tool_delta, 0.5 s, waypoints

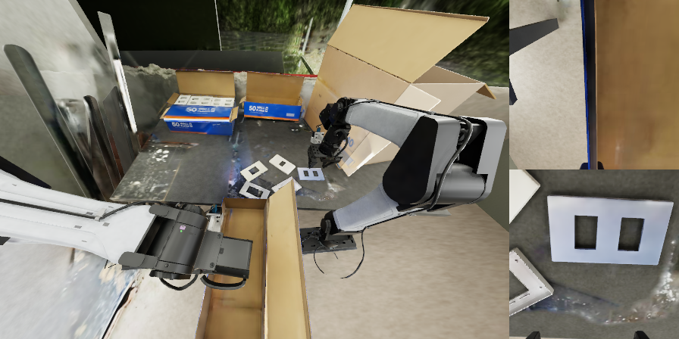R 272 447 361, 1 100 -1, 100 -1 2, 56. L -96 458 36, -1 100 -1, 100 1 -5, 4. Camera 559, 3 80 60, 100 -4 0

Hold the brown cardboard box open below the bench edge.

R499483503500501505501 L501511602500517500496
